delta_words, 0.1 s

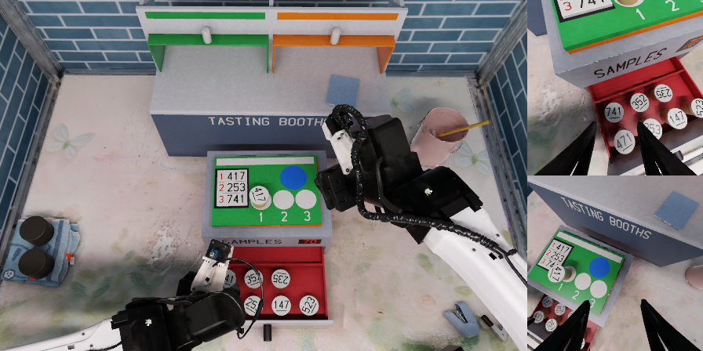R 122 640 327, -30 79 54, 89 3 45, 67. L -83 767 165, 25 76 59, 93 -3 -36, 54. Camera 867, -1 89 45, 100 1 0

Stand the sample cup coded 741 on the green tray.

R right 0 open 1 L left 2 down 5 near 1 tipleft 1 close 1
